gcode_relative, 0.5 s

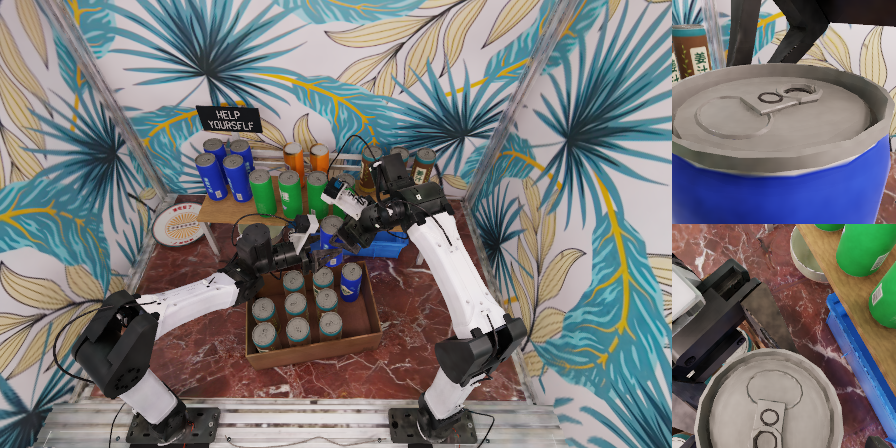R 341 -84 328, 29 59 -75, 89 -45 -1, 74. L 345 -63 276, 34 -94 -2, -94 -34 0, 56. Camera -98 -59 896, 63 -2 -78, 0 -100 2

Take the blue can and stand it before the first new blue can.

T1 G91 G1 X3.6 Y-14.6 Z-46.7 A-0.9 B0.5 C-24.4 S65.7
T2 G91 G1 X29.6 Y90.3 Z16.9 A-0.2 B0.0 C11.3 S43.5
